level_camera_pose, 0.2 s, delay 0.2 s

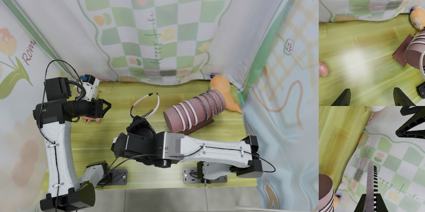R -92 629 266, -31 49 81, -43 -84 33, 15. L -235 653 341, 41 76 51, 91 -28 -31, 59. Camera 954, -2 89 45, 100 2 0
R477657317469549581457416533015 L441663335541576551591472469059

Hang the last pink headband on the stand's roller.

R484653314472553580524423559000 L432661333518580557598485490060
